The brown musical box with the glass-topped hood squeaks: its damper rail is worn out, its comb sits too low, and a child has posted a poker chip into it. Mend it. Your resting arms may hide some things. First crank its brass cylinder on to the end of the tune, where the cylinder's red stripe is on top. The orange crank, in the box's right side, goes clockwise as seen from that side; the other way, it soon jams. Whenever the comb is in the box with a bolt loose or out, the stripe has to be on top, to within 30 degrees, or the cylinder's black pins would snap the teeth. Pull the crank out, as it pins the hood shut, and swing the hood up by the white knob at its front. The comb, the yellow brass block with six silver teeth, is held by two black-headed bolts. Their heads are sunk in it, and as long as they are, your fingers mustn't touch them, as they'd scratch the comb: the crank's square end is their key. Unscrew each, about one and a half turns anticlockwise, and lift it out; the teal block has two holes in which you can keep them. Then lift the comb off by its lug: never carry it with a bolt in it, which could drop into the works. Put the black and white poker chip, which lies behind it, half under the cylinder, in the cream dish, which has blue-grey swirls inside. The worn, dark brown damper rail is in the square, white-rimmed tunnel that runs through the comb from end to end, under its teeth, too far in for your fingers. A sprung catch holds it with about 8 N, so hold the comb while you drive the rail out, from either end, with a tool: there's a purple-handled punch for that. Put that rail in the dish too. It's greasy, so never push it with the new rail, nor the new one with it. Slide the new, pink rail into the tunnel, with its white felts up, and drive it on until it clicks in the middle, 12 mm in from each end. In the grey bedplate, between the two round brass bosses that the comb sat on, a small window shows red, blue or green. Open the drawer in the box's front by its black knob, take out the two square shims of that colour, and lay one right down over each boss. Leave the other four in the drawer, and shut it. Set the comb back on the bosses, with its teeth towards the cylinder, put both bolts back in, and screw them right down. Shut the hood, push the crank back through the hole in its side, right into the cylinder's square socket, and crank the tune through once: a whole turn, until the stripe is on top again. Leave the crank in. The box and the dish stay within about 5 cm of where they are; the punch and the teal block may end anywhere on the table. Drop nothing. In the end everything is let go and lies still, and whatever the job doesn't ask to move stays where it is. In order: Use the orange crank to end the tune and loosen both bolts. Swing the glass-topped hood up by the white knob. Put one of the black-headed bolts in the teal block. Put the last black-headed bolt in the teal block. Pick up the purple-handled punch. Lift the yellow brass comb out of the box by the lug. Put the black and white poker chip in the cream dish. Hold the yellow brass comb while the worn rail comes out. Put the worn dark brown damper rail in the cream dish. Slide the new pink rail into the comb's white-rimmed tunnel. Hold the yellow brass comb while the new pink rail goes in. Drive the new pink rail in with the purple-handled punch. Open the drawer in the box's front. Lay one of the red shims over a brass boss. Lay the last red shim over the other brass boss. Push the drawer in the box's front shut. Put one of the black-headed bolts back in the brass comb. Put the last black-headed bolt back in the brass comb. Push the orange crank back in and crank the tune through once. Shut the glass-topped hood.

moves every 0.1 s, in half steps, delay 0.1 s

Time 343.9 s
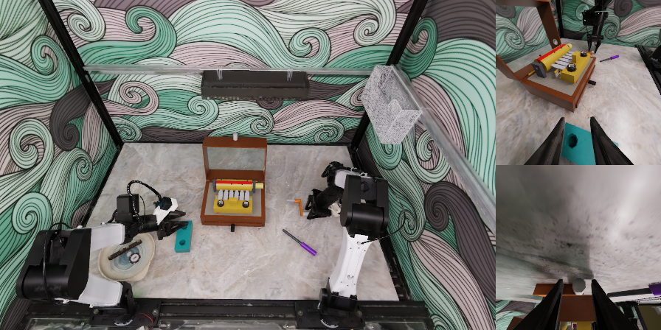C549 R559727381460592501498500400038 L447703361586535537540501408038

R494500498
R497500497
R497500497
R497500497
R497500497
R497500497
R497500497
R497500497
R497500497
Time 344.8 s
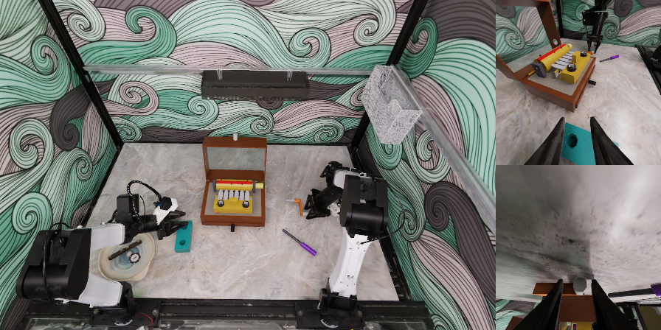C549 R559727381460592502498501400038 L447703361586535537540501408038

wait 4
R499500497
R497500497
R497500497
R497500497
R499500497500502500462
R499500497500502500462
R501498498500502500484
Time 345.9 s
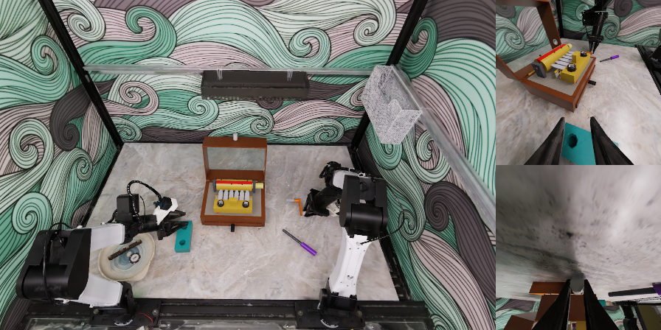C549 R557727381459591502498501400015 L447703361586535537540501408038

R504498500498502499486
R504498500498502499486
R504498500500500500486
R504492500499500497490
R504486501
R504472506501500496490
R504458512504500495490
R505446530511500494490
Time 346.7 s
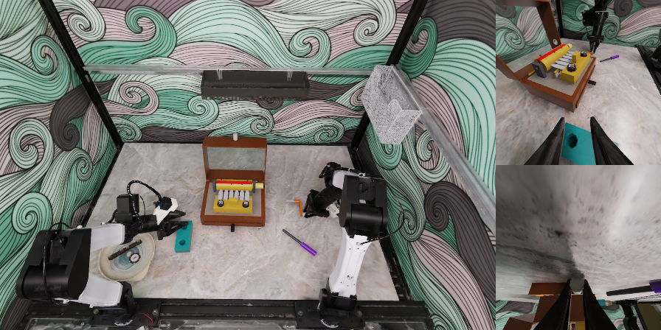C549 R557727379460592498497497400015 L447703361586535537540501408038

R506432550519500495490
R506424565528500494490
R507420569533500492490
R504416571539500488490
R506410571545498484490
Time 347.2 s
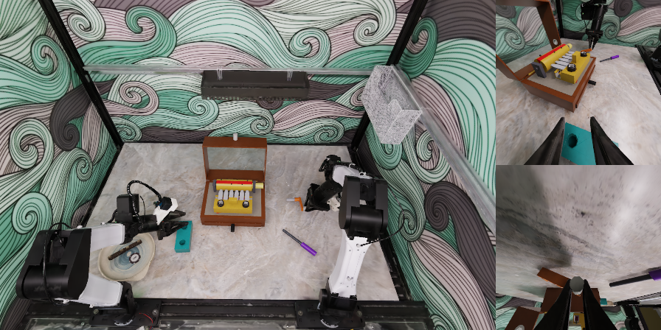C549 R557719384464593504498504400015 L447703361586535537540501408038

R507406574554496478490
R509402575560496474490
R506408567563494471490
R501416556561494471490
R496422552562492469490
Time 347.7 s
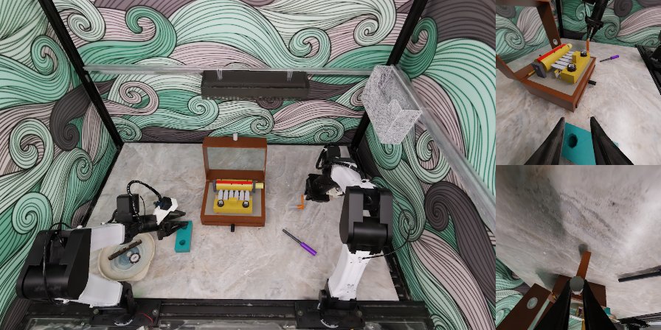C549 R556707388477594525505526404015 L447703361586535537540501408038

R493420555564490470490
R490416556566488470490
R490414556568486469490
R488412556570484470490
R487412555572482471490
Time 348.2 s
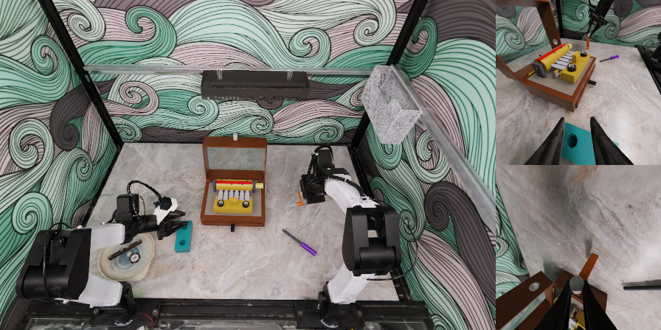C549 R552701388489588546520547414015 L447703361586535537540501408038

R484408556571480473490
R482404555573478473490
R480400555573476473490
R479396552575474474490
R477392551574472476490
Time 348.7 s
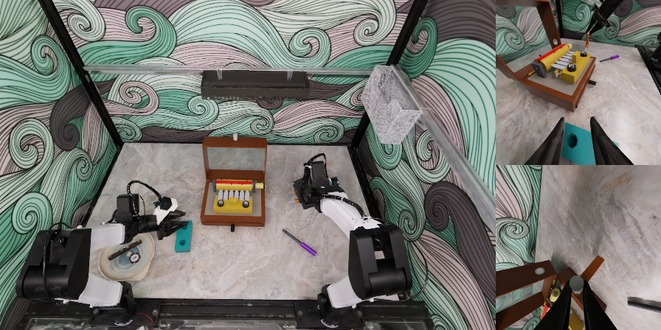C549 R547696388493573568542564435015 L447703361586535537540501408038

R474388548572472475490
R471386546572470475490
R466384542572468475490
R464382537569466474490
R461380534567464473490
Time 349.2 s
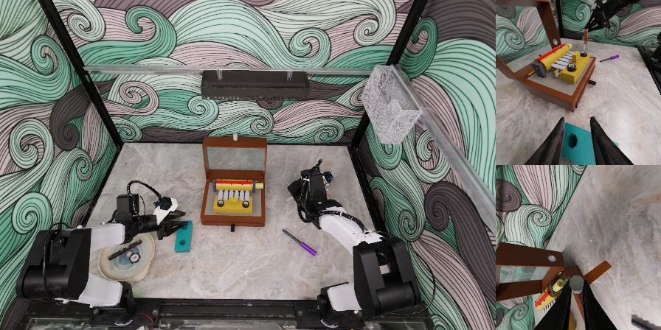C549 R542692389488559580560569458015 L447703361586535537540501408038

R456376530564460474490
R452378524562458475490
R445380519557454475490
R438382514553450474490
R434386508547448474490
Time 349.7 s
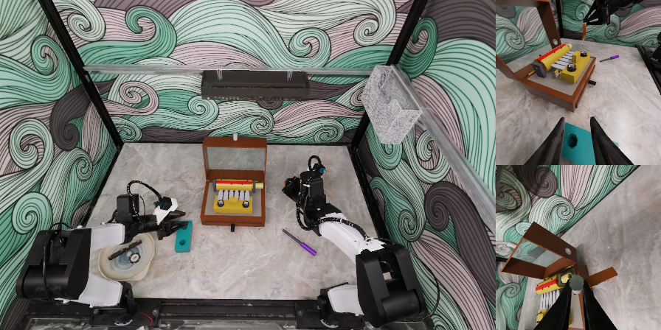C549 R534684389476547585577563487015 L447703361586535537540501408038

R431384505545448473490
R428382503543446474490
R427384499540446475490
R427396494537444478490
R429406489532444478490
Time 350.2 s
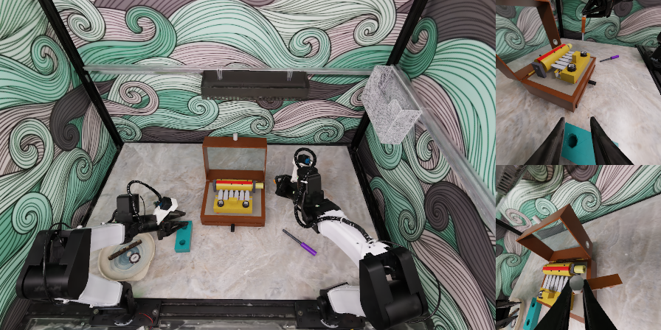C549 R523678386459545579586549516015 L447703361586535537540501408038

R428412486532442480490
R424418485532442480490
R418426480530442480490
R412434478527442481490
R407440474525446480490
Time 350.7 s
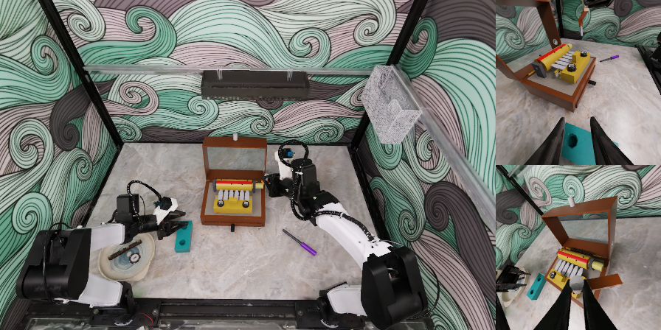C549 R510673380442548565581536546015 L447703361586535537540501408038

R405440473525452482490
R426444481524464488490
R429446484521474491490
R428450486519480490490
R441446498520486493490
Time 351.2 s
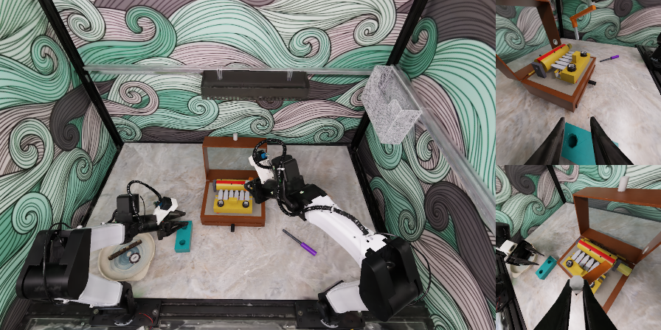C549 R496673372435556551573526564015 L447703361586535537540501408038

R439446497519490495490
R445448502519496495490
R445448504521498496490
R456446508519498501490
R464446514520500504490
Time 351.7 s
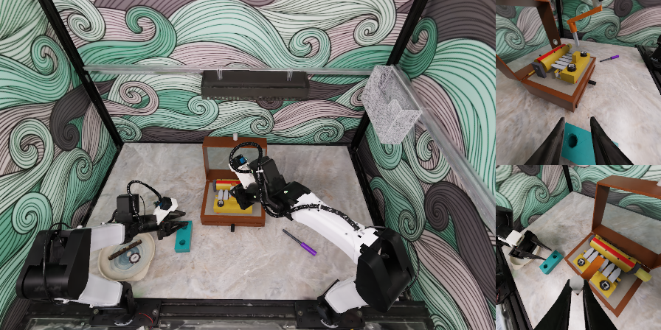C549 R485673366437562547570518569015 L447703361586535537540501408038

R467444517519502506490
R465442518519502506490
R462442515519500507490
R465442516518500509490
R467442517517500511490
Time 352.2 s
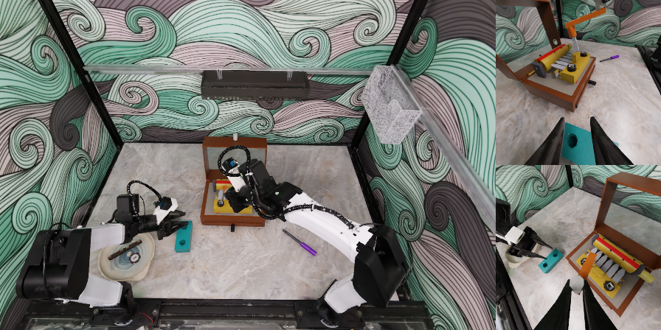C549 R482674364441565548571513570015 L447703361586535537540501408038

R465442516517500511490
R464442516517500511490
R468442520516500513490
R474442522516500515490
R480440524515502517490
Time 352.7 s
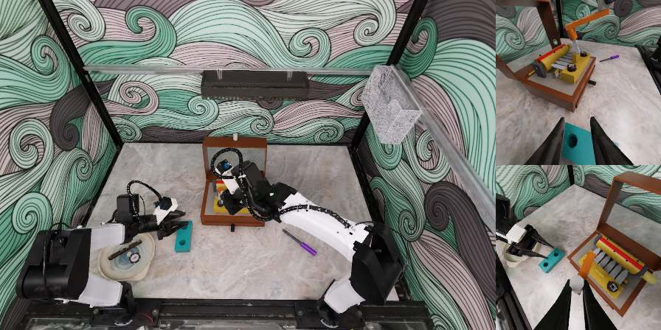C549 R480674363443566548571510570015 L447703361586535537540501408038

R480440524515500517490
R480440524515500517490
R478438523515500517490
R479444520515500517490
R483460515512500513490
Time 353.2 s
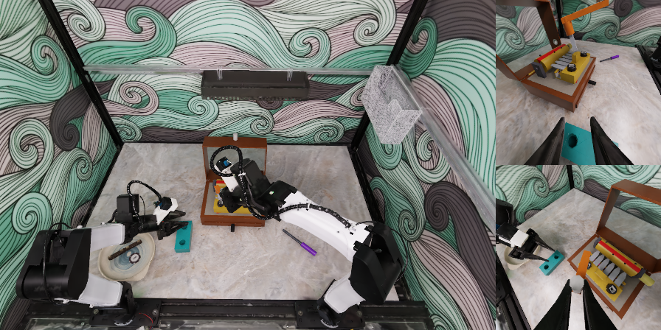C549 R478670365441563550571510570015 L447703361586535537540501408038

R489478511507500509490
R493486506504500506490
R497492503
R498496499
hold
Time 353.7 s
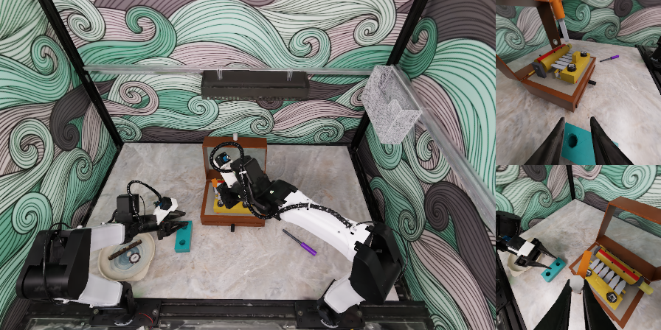C549 R477667366438559553570511570015 L447703361586535537540501408038

hold
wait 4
R503506499
R501510498503500499490
R501524496504500500490
R502538494506500500490
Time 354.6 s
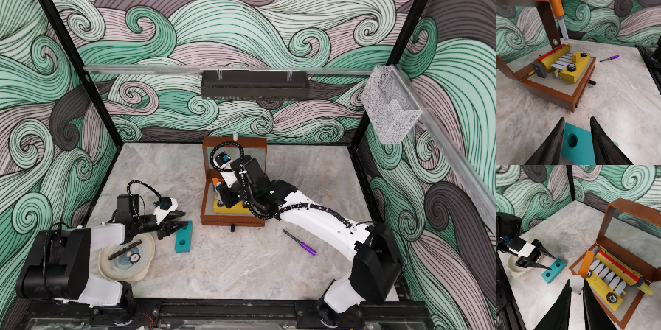C549 R476667366438558553570511570015 L447703361586535537540501408038

R507550494508500501490
R505540493512500503490
R501514496513500505490
R501502498517502507490
R501498498519502507490
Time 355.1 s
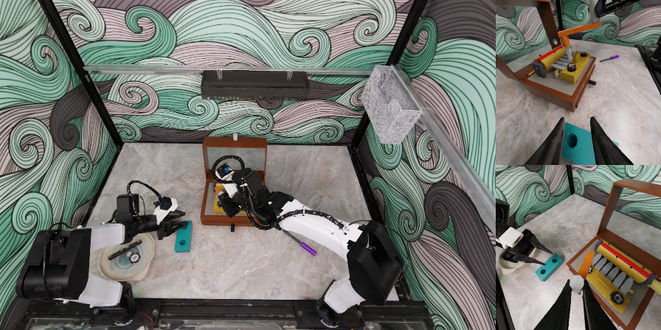C549 R477677365438557554570510570015 L447703361586535537540501408038

R504504495517502505490
R504504495516500504490
R503502497516500504490
R504502495516500504490
R505504493516500502490
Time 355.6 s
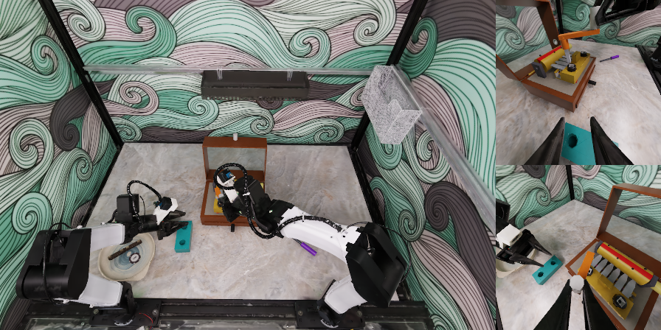C549 R477680364437552557571508570015 L447703361586535537540501408038

R505504493516500502490
R505498498514500501490
R504492500510502502490
R504488500508502501490
R505492498507500499490
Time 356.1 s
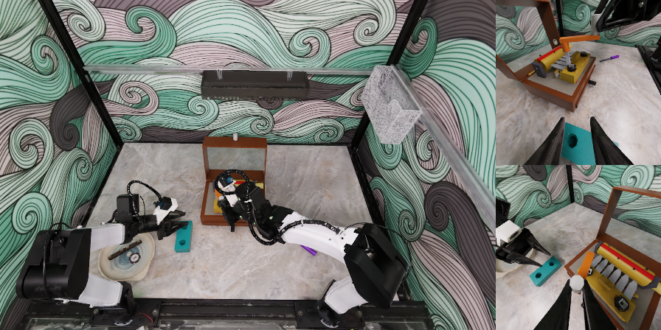C549 R477682364436549560571506570015 L447703361586535537540501408038

R505494498507500499490
R505494498
R506496496
R505500498
R503504499
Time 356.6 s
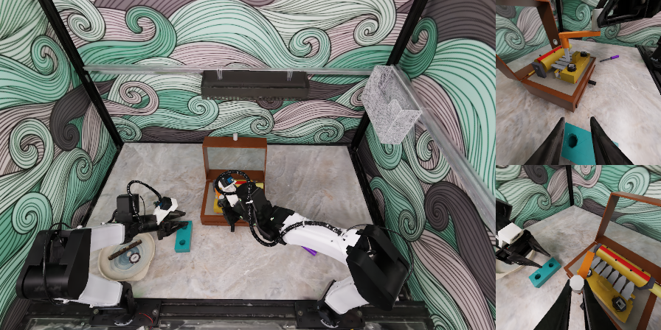C549 R478680364436547561571504571015 L447703361586535537540501408038

R500504500
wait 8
R504504500496500499490
R507504499
R509504499
R509504499494498500490
R508508497
R508512497
R508512497
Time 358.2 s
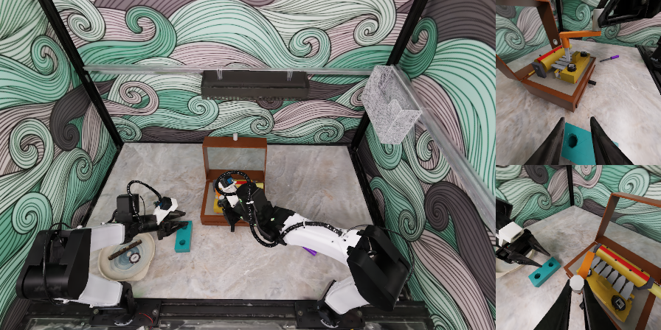C549 R478681363436547561570503571015 L447703361586535537540501408038

R507510499
R506506500
R506504502
R506502502
R506502502
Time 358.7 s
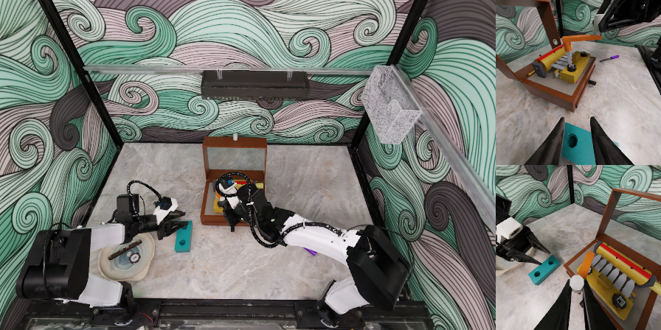C549 R478682363436548560570503571015 L447703361586535537540501408038

R506502502
R504502501
hold
hold
hold
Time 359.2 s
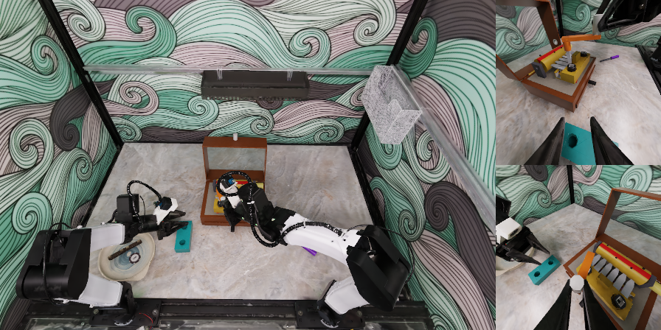C549 R478682363436548560570504571015 L447703361586535537540501408038

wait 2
R504504500
R505506498
R505508498
R503506497
R501500498
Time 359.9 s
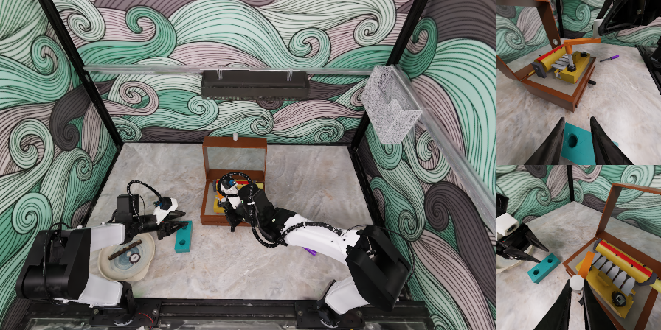C549 R479684363437550559570504571015 L447703361586535537540501408038

R497498501
R497498501
R497502501
R496504499506502502490
R495508496507502503490
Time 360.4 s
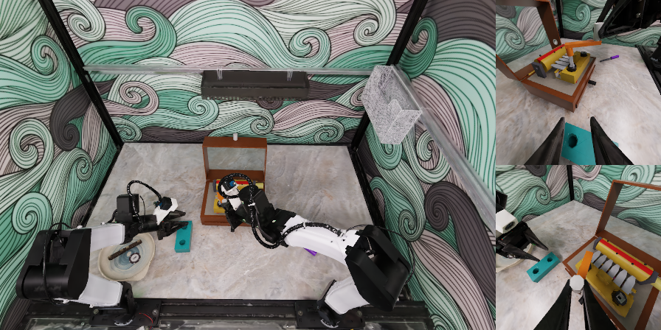C549 R480685363436549559570504571015 L447703361586535537540501408038

R494510493509502504490
R493508495511502504490
R491506494509502504490
R493502497507502503490
R492500499
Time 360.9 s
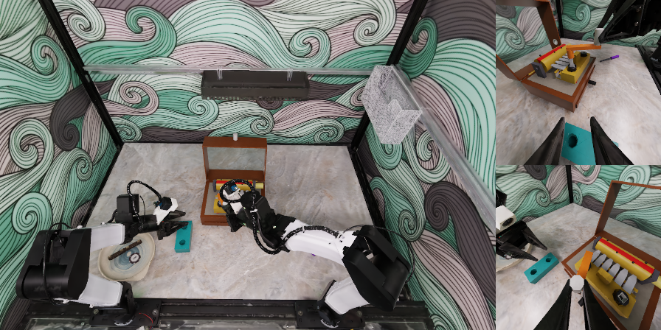C549 R480687362436546562571503571015 L447703361586535537540501408038

R494498500
R494498500
R494498500
R493498501
R495500502
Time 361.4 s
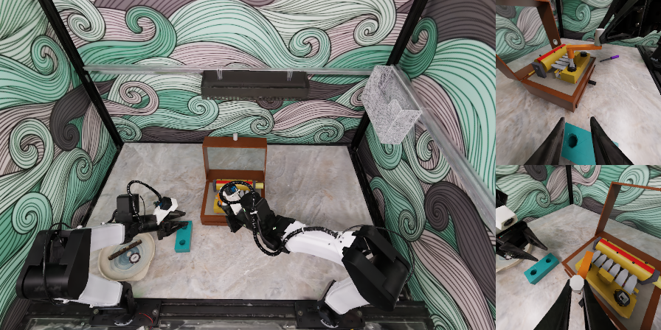C549 R479687362436545563571502571015 L447703361586535537540501408038

hold
hold
hold
hold
hold
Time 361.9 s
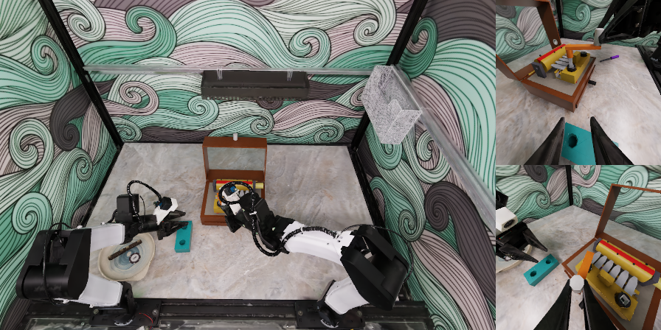C549 R479687362436544563571502570015 L447703361586535537540501408038

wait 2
R501504498504498501490
R500510496508500501490
R493510495506498500490
R487506495
R480502496
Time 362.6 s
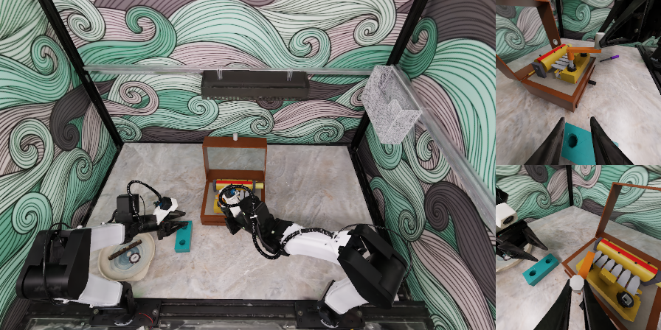C549 R478688361435542564571501571015 L447703361586535537540501408038

R475502497
R468502500
R462502502
R457502511
R455502516
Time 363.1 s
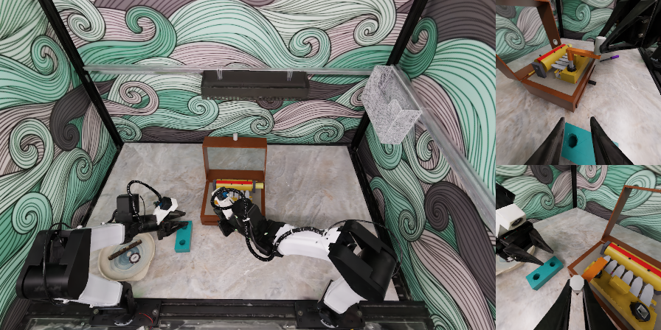C549 R471689360434541563569500572015 L447703361586535537540501408038

R449502529
R449500540
R456500551
R464502559
R477502564
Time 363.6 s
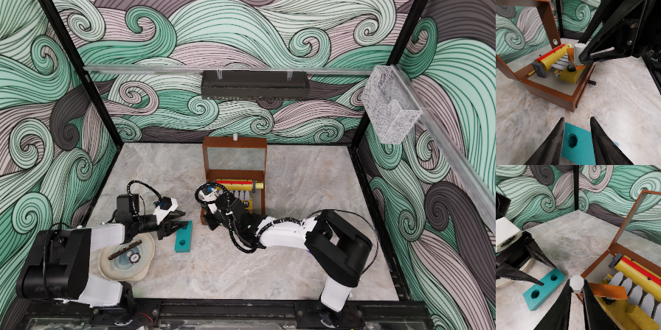C549 R460689369435540565570499571015 L447703361586535537540501408038

R486502568
R500504569
R509504568
R518506557497496497490
R522506548497494497490
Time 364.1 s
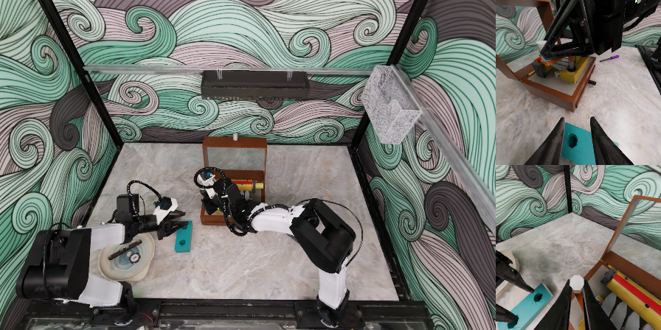C549 R461689382437540566573500569015 L447703361586535537540501408038

R525508534497494497490
R526512532497492497490
R532514528497494497490
R535514525497494497490
R538514517497494497490
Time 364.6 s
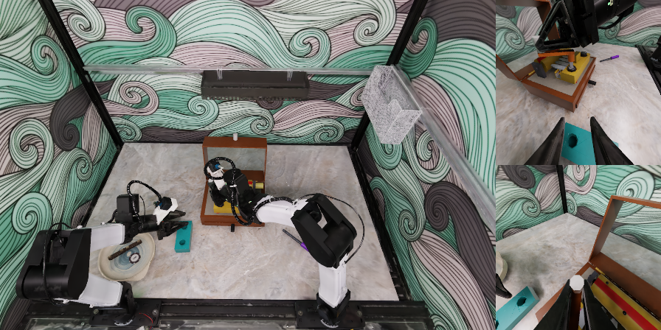C549 R466689389436540565572501570015 L447703361586535537540501408038

R544516513500494496490
R556516510500498494490
R564516506499500493490
R565516498499500491490
R560516490497498492490
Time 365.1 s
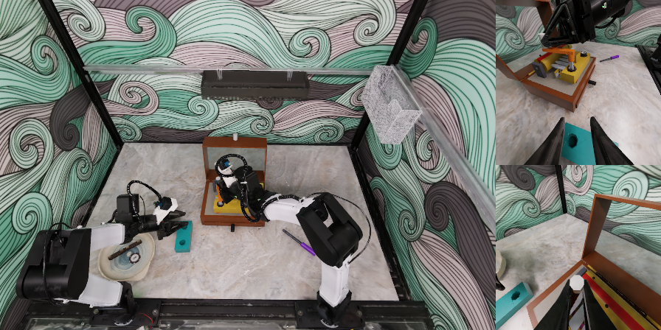C549 R474690390434539565571502571015 L447703361586535537540501408038

R557516482497498492490
R553516474497498492490
R550514466497496492490
R545514462497496492490
R539514457497496492490
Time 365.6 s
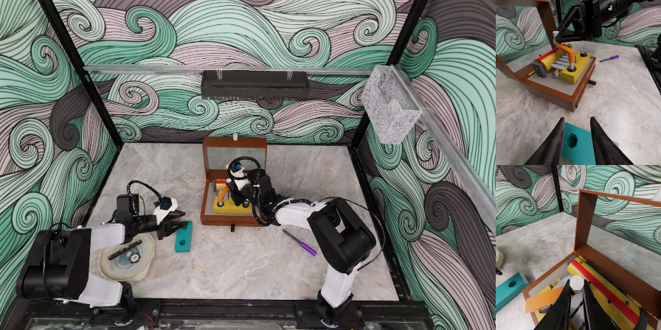C549 R483690387436539566572501569015 L447703361586535537540501408038

R534514453496496494490
R527514448496496494490
R522514446496496494490
R515514446495496496490
R510512444495496496490
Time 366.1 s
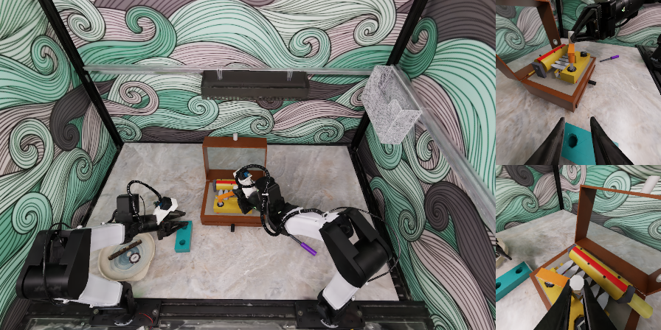C549 R488691380436539566572500570015 L447703361586535537540501408038

R501512442493496495490
R497512443493498495490
R484512438493498497490
R474514431493498497490
R457512431490496498490
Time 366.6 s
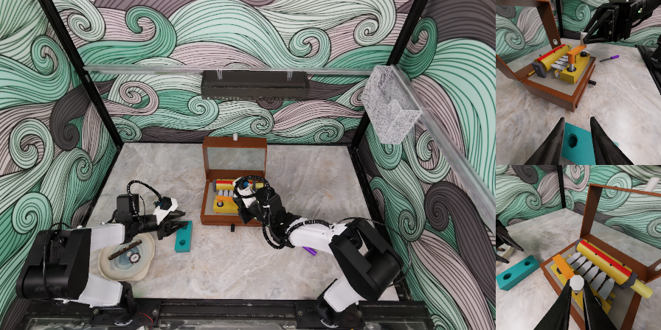C549 R488691371438539568573497568015 L447703361586535537540501408038

R442510434489494500490
R426508442488490504490
R409504447487486506490
R399504462486484507490
R404508481487486506490
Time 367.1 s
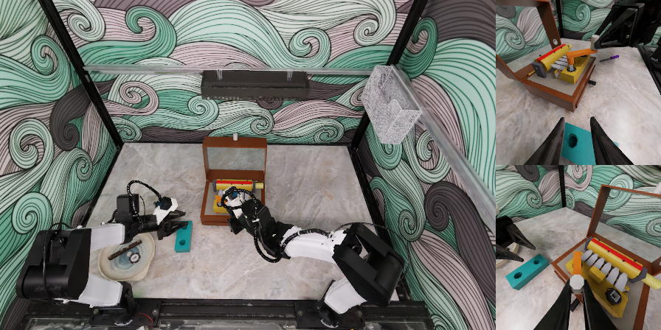C549 R476691361437540566571497570015 L447703361586535537540501408038

R443506503490496503490
R466504510493502501490
R473504513494502500490
R475504514
R485504511
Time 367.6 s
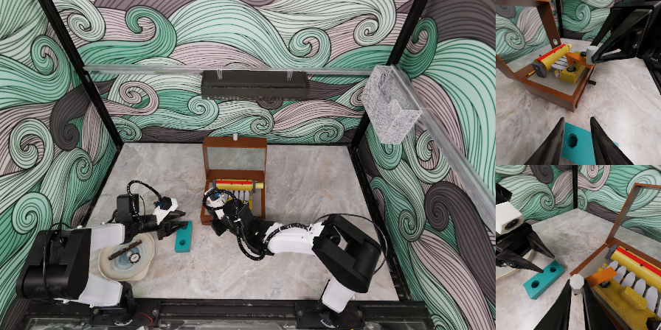C549 R466691363435540564570500572015 L447703361586535537540501408038

R489504511
R489504511
R488502514
R491502512
R490502513
